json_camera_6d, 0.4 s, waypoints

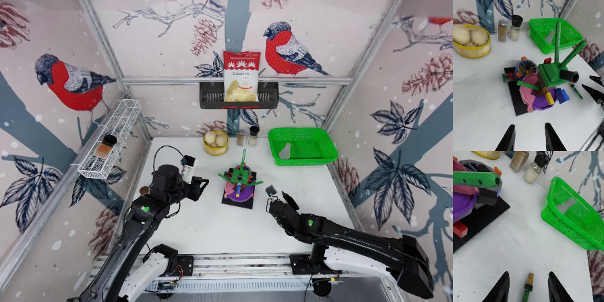R 232 199 806, 1 -38 92, 80 -55 -24, 40. L -92 116 700, 57 -16 81, 82 19 -54, 29. Camera 901, 1 -65 -76
{"right": {"position": [0.232, 0.199, 0.806], "rotation": [-0.600, -0.743, -0.296, 0.800, -0.550, -0.239], "gripper": 0.040}, "left": {"position": [-0.092, 0.116, 0.700], "rotation": [0.065, -0.969, -0.238, 0.821, 0.187, -0.539], "gripper": 0.029}}

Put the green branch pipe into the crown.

{"right": {"position": [0.287, 0.239, 0.825], "rotation": [-0.439, -0.898, -0.042, 0.895, -0.432, -0.112], "gripper": 0.039}, "left": {"position": [-0.092, 0.116, 0.700], "rotation": [0.064, -0.969, -0.237, 0.821, 0.186, -0.540], "gripper": 0.028}}
